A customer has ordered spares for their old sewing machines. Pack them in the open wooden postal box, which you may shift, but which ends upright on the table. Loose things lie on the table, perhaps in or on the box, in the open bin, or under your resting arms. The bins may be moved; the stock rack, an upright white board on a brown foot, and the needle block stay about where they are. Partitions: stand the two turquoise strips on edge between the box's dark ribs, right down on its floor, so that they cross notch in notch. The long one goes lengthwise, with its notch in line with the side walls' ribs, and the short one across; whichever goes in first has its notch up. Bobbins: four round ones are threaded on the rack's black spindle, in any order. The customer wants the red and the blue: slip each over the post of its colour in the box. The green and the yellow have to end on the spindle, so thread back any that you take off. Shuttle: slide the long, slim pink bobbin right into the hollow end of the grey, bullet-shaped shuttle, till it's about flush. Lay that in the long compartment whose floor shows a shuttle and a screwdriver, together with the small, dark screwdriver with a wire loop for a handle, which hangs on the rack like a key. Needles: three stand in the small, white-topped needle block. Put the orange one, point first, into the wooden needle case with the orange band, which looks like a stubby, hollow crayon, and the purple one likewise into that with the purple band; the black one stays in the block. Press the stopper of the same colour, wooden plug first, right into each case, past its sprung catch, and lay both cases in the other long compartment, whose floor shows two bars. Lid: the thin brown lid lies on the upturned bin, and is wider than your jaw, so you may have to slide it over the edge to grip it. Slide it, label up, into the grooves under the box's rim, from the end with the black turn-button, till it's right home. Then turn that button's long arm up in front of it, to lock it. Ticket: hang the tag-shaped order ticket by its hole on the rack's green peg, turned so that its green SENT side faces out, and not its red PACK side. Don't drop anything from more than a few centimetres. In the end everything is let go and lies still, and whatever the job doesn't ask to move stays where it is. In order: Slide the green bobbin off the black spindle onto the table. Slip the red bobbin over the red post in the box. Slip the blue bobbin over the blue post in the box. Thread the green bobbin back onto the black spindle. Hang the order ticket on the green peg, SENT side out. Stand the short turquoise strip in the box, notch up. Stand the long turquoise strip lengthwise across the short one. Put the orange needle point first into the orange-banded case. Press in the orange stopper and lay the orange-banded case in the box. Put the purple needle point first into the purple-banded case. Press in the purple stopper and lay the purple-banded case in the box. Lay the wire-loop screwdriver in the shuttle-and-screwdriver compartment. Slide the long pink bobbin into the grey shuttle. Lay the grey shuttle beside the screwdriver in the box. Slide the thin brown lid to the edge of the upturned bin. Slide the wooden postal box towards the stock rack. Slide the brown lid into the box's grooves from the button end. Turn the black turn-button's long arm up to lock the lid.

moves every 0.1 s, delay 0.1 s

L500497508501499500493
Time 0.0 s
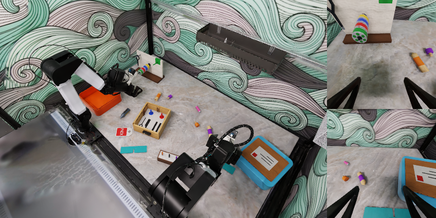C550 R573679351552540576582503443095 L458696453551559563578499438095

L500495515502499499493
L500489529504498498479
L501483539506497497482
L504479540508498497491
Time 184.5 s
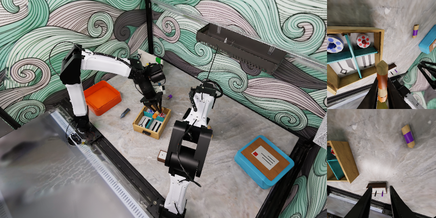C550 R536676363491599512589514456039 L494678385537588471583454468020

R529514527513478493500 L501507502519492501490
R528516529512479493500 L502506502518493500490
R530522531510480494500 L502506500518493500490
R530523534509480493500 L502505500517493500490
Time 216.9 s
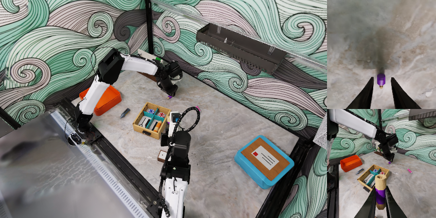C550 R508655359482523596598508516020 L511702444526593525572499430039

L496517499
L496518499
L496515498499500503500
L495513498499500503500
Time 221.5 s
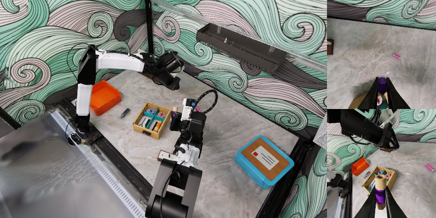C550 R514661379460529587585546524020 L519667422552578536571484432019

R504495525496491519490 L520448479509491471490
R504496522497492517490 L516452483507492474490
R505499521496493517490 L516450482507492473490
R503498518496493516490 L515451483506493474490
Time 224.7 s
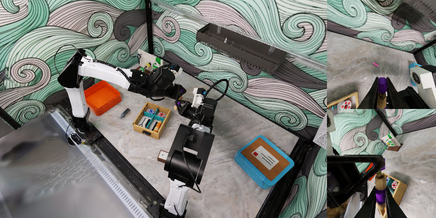C550 R518660393443521579564572527020 L526653404572548549568465435019

hold
L500500502
L500501503
L501502503
L501502503
L500503503
L500503503
L500504502
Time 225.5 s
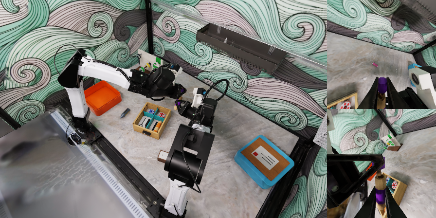C550 R518660393443521579564572527020 L526653404573548549567464435019

L500504502
L500504502
L500504502
L500504500
L500504499
L500504498
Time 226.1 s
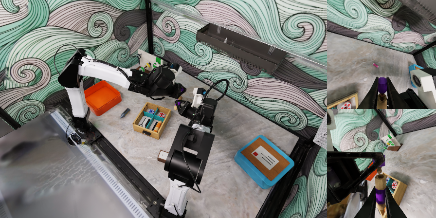C550 R518660393443521579564572527020 L526653405572548550568464436019

L501503498
L501502499
hold
hold
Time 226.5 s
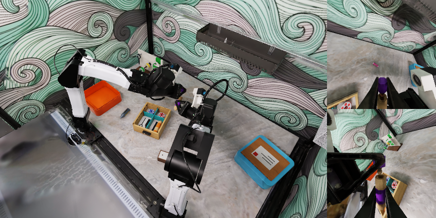C550 R518661393442521579563572527020 L526653405573548549567465435019

hold
R501499501
R502498502501501499490
R502496503
R503495505
R504494506502501498490
R504492506503502498490
R504493506502502498490
R504492506502501498490
R504492506
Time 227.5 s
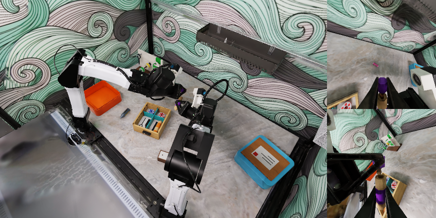C550 R518661393443521579564572527020 L526653405573548549567465435019

R503492506
R503492506501500499490
R503491507500499500490
R505491507
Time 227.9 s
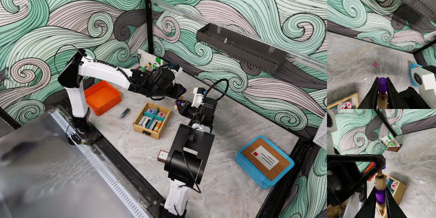C550 R518660393443521580565571527020 L526653405573548549567465435019

R505493506499498500490
R506493506 L499502499
R508491506 L499502499
R507493504 L499503498
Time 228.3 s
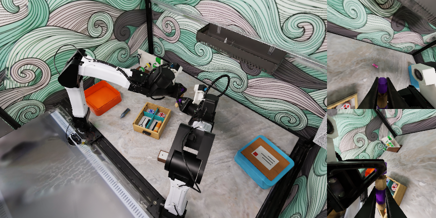C550 R519658395442522579564572527020 L526653405573547550567464435019

R506493503 L499504498
R506494503 L498504498
R506494503 L498504499
R506494503 L498504499
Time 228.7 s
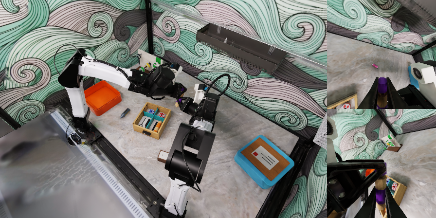C550 R519658395442523578564572527020 L526652405573547550567464435019

R506494503 L498504500
R505494503 L498504500
R505495503 L498504500
R504496502 L498504500
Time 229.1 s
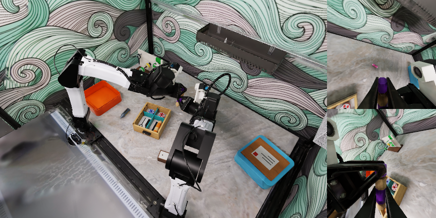C550 R520657395441522578563572528020 L526652405573547549567463435019

R503497502 L498504500
R503497502 L498504501
R503497502 L498504501
R503497502 L498504501
R503497502 L498504500
R503497502 L498503500
R503497502 L498504500
R503497501 L498504501
R502497501 L498503501
R502497501 L499503500
R502497501 L499503500
R500499500 L499503500
R499502499 L498503500
R499502498502500500490 L499503500
R499502498503499501490 L498504500
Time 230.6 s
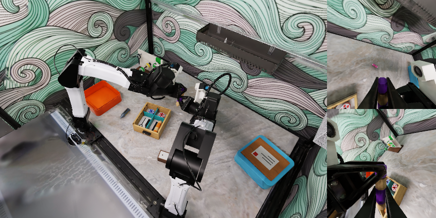C550 R520657396441521578563572529020 L526652405573547550567463435019

R499501498503497503490 L498504500
R500499497503496505490 L499505499
R501498497503495506490 L499505499
R503496497503495506490 L499505499
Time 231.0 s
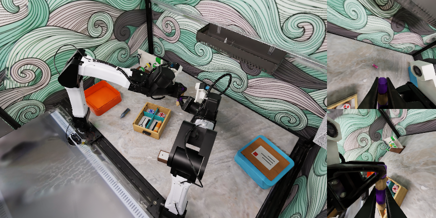C550 R520656396438518576561572533020 L526652405573546550567464436019

R504495498503495506490 L499504499
R505494498503496506490 L499504499
R506493499503496506490 L499504500
R507492500502497506490 L498503501
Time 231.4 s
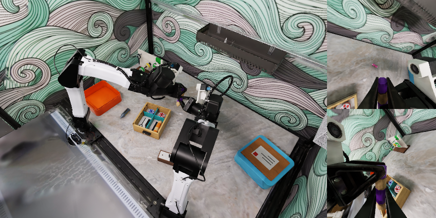C550 R520657396432512573555574539020 L526652405573547549567463435019

R507492500501498505490 L498503501
R506493500501500503490 L498503501
R507493500 L499503501
R507493501 L498503501
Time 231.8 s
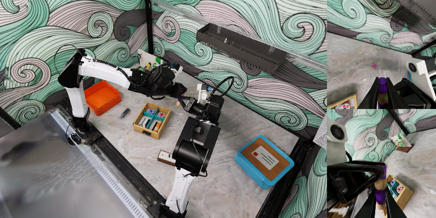C550 R520656396429508570550576541020 L527652405574547549566463435019

R506494501 L498503501
R505495501 L498504500
R505496501 L498504501
R505497501 L497505501
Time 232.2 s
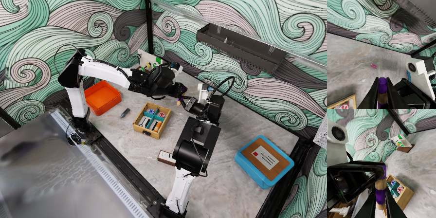C550 R520655395429507570549577541020 L527651405574546549566462435019

R504497501 L497505501
R504497501 L497506500499499503490
R503498501 L497506500499499503490
R503498501 L496506501500499503490
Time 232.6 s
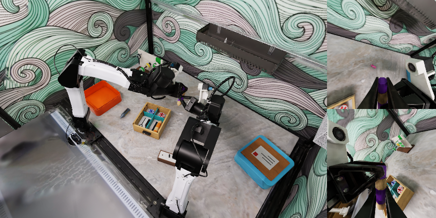C550 R521655395429507570549577542020 L527651405575545549566461435019

R503499501 L496507501500500504490
R503499501 L496507501500500504490
R503499501 L496507501500500504490
R502499501 L496507500500500504490
R502499501 L496507500500500504490
R502499501 L496507500500500504490
R503499501 L496507500500500504490
R502499501 L496507500500500504490
R502499501 L496507500500500504490
R502499501 L496507500500500504515
R502499501 L496507500500500504515
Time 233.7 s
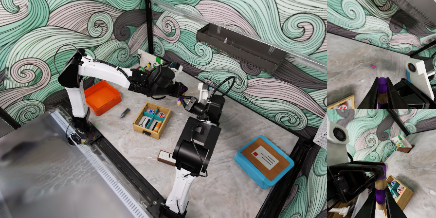C550 R521655395429507570549577542020 L527651405575545549566461436022

R502499501 L496507500500500504512
R497499501 L498505500500500503500
R497499501 L498505500
R497499501 L498505500
R497499501 L496496498500501501500
R497499501 L495487495500501498500
R497499500 L490481494
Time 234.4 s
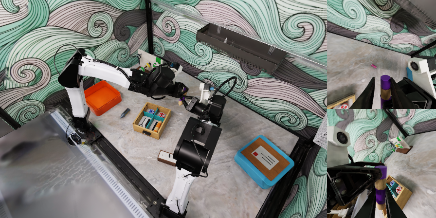C550 R522655396431507572550576541020 L527652405574546549566461436034

R497499500 L485475495
R497499499 L484472495
R498500498 L486472496
R495503495498497501490 L486474507500500495500
